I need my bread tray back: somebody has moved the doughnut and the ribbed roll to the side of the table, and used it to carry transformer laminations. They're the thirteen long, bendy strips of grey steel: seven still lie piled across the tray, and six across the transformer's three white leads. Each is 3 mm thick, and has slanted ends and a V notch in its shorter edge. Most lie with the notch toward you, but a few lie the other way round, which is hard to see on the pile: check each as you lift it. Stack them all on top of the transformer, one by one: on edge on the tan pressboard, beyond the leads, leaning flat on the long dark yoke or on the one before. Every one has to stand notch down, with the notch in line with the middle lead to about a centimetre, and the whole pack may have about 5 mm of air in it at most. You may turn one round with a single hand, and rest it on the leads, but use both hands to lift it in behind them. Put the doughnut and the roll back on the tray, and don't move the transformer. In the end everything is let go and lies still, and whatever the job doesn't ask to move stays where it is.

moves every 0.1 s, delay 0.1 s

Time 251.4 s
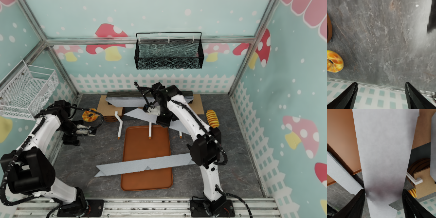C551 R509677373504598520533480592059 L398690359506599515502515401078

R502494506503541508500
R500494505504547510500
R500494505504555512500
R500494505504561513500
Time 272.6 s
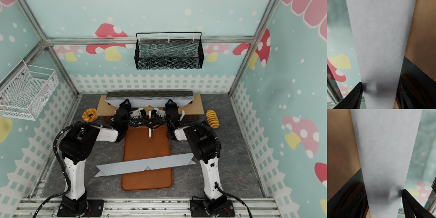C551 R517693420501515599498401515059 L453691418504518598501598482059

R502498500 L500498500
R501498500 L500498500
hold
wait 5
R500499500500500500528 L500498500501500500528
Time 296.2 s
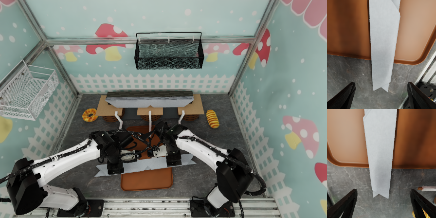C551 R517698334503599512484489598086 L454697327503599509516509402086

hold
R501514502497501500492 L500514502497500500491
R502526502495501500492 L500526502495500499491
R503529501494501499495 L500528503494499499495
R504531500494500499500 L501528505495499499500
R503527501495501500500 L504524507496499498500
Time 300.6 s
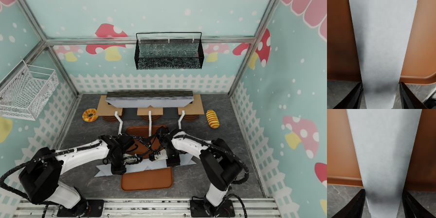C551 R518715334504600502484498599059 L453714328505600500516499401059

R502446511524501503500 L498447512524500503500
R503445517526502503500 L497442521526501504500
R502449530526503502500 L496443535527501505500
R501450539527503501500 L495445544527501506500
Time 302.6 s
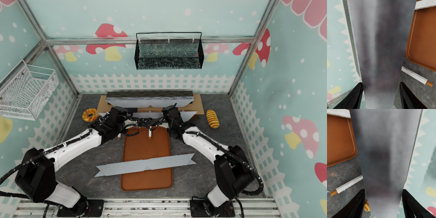C551 R518682385500560580497420560059 L454679384504562578503578438059

R500469534533502499500 L501468535533500502500
R500468530534502499500 L501467531535500502500
R499467536534501499500 L500466536534499502500
R498466543533501499500 L499465544533499502500
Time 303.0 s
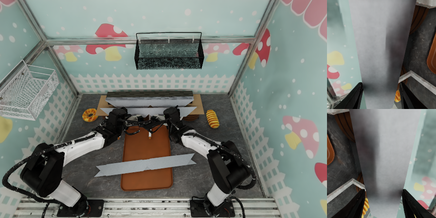C551 R518682394501541591498409541059 L454680393505544590503590456059

R498475547527501499500 L500473548527499502500
R498483545522501499500 L500481546522500502500
R498483544518500499500 L500482544518500502500
R498474533516500499500 L500472533516500502500
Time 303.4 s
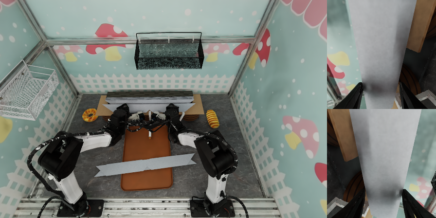C551 R518688407502528596498404528059 L453685405504531595502595469059

R498477524515500499500 L500476524515500501500
R499482517513501499500 L500481518513500501500
R499489517512501499500 L500489517512500501500
R499491516510501499500 L501490516510500501500
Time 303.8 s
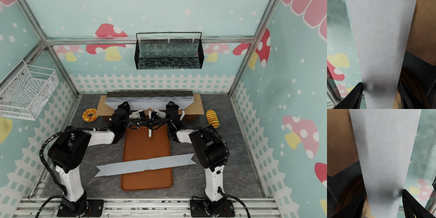C551 R518691413501524597498403524059 L453689411505526596502596473059

R499486515510501499500 L501485515511499502500
R499486513509501499500 L500485513509499502500
R499488511508500499500 L500487512508499501500
R499489509507500499500 L500488510507499501500
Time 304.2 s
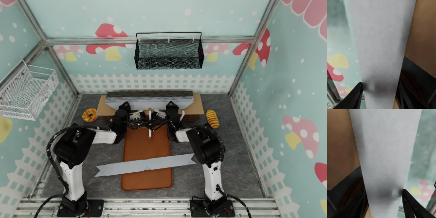C551 R518693415502521598498402521059 L453691413505523597502597477059

R499492509506500499500 L500490510506499501500
R499494509506501499500 L500493510506499501500
R499496510505501499500 L500495511505499501500
R499497509504501499500 L499496509504499501500
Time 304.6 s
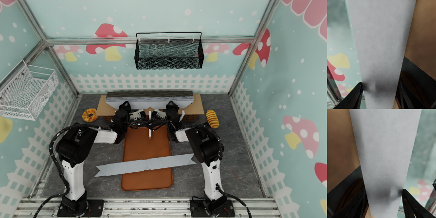C551 R518693417502518598498402518059 L453691415504520598502598479059

R499497507503501499500 L499496507503499501500
R500498505 L499496506
R500498504 L499496505
R500498504 L499496505
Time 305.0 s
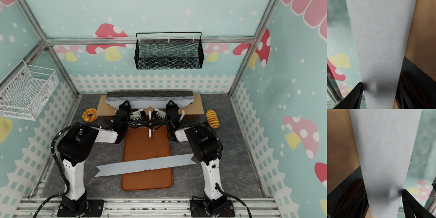C551 R518693418502517599498401517059 L453691416504519598502598481059

R500498504 L499496505
R500498504 L499497505
R499498503 L500497503
R500498502 L500497501
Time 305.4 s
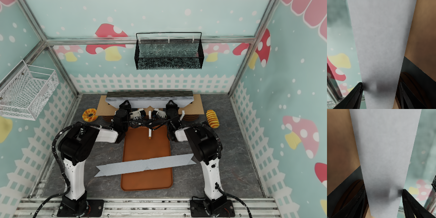C551 R518693418502516599498401516059 L453691417504518598502598482059

R499498501 L500497501
R499498501 L500497501
R499498501 L501497500
R499498500 L500497500
R499498500 L500497501
R499498500 L500497500
R499498500 L501497500
R499498500 L501497500
R499498500 L500497500
R500498500 L500497500
L500497500
R499498500 L500497500
L501497500
L501498500
L500498500
L500498500
L500498500
R500498500501500499528 L500498500501501500528
R500499500501500499528 L500498500501500500528
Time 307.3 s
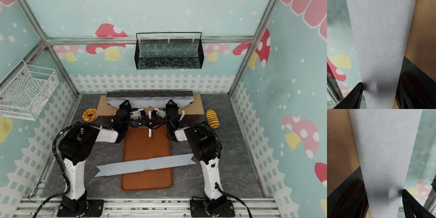C551 R518693419502515599496401515065 L453691417504518598500598482065

R500498500501500503516 L500498500501500497517
R500495500501501507500 L500498500501500494500
R500494500501501508500 L500498500501500494500
R500494500501501507500 L500498500501499494500
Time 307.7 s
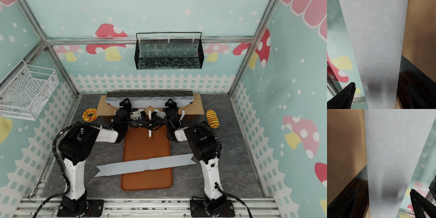C551 R518694419502516599491402516086 L453691417504518598496598482086

R500495500501501506500 L500498500501499495500
R500495500501500505500 L500498500501499497500
R500495496501500503500 L500498496
R500495491 L500498491
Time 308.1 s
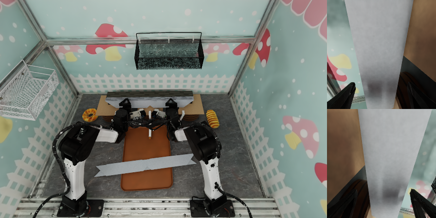C551 R518694419503516599496401516086 L453691417504518598500598482086

R501494482 L501498482499500500500
R503492474499500500500 L500496473
R501480466494500501500 L500485465492500500500
R499470462488500501500 L503474460486500499500
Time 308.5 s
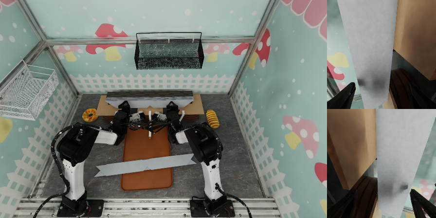C551 R519696414502520598496402520086 L452693413503521598500598479086

R501474457482501500500 L503476455480500499500
R504489453476502498500 L501491449475499500500
R506512464478502496500 L498515460477499503500
R506527464476501494500 L497530457475498505500
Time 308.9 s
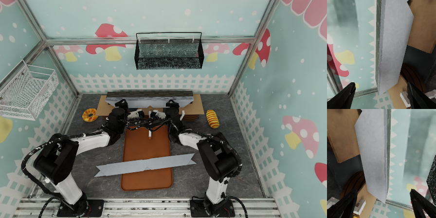C551 R517682403499529596500404529086 L454678402506531595506595469086

R506528462476499493500 L496531454475497505500
R504517463479498495500 L496521453478497504500
R501507461482497496500 L496512450480496503500
R499507460482496497500 L493512448480494502500
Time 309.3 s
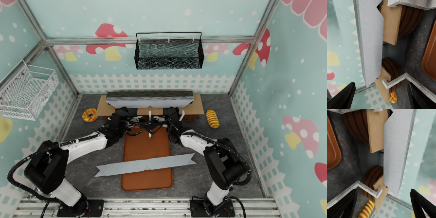C551 R518688392500549587497413549086 L455684390504549587505587450086

R497509461482495497500 L493513449480494503500
R497508460481494497500 L493511448480494503500
R498507459481494496500 L493509447480493502500
R498506460482494496500 L492509448481494502500
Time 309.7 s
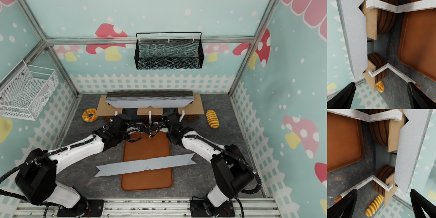C551 R517689381497562578494422562086 L455686377502564577508577436087

R499508458481495496500 L491509446480494502500
R500509455479495495500 L490511445478495503500
R501509459481496495500 L491510450480496503500
R503509456479497495500 L492511448478498502500
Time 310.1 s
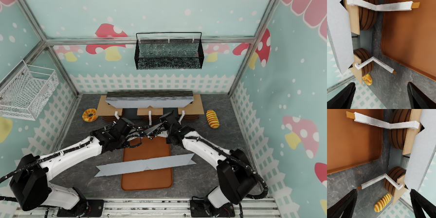C551 R516690371495574567490433573086 L456687364499575566513565425087

R505511452477498495500 L491513444476499501500
R505509459480499495500 L492510453480500501500
R506511456479499495500 L493511451478501501500
R507513452477499494500 L494512449476501501500
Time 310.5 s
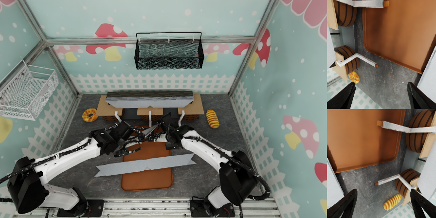C551 R515692360496585553488447584086 L455689353500586552516551415087

R507511460481499495500 L494510457480502501500
R507512460480499495500 L494511457480502501500
R508513461480499494500 L493511459480502501500
R507513461480498494500 L493511459480502502500
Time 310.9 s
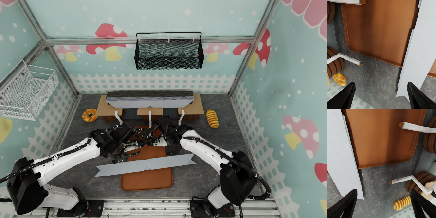C551 R515694351498592539488461591086 L456692343503593537518536408087

R506512468484498494500 L493508466484503502500
R507513471485498494500 L493507469486503503500
R507512473486498494500 L493507472487503503500
R507511474486498495500 L493507472487503503500
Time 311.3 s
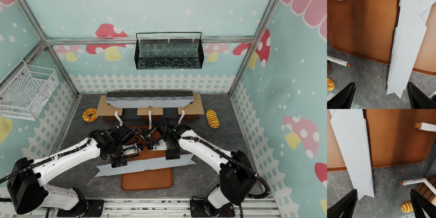C551 R515695344499596529487471595086 L456694337505596526519525405087

R507510476487498495500 L492508474487503503500
R507509478488497495500 L492508474488503504500
R506509478488497495500 L491508475488503504500
R506509478488497495500 L490509475488503505500
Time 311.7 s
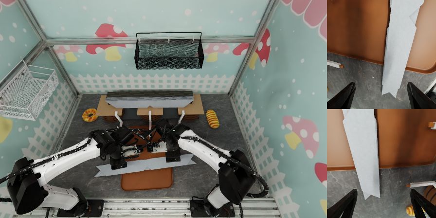C551 R516697340500597522487478597086 L456695334507598520519519404087

R506508478489497495500 L490509475488503505500
R506507481490497495500 L489509478489503505500
R506506484492498495500 L489508480491503506500
R507505486493498495500 L488508482492503506500
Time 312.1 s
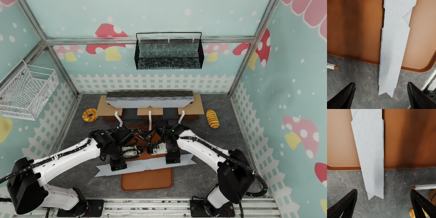C551 R516698338500598518487482598086 L457695332508598517519515403087

R507505487493498495500 L488508482492503506500
R507505487493497495500 L488508482492503506500
R506504487493497495500 L488508483492503507500
R506504489494497496500 L489508484493503506500
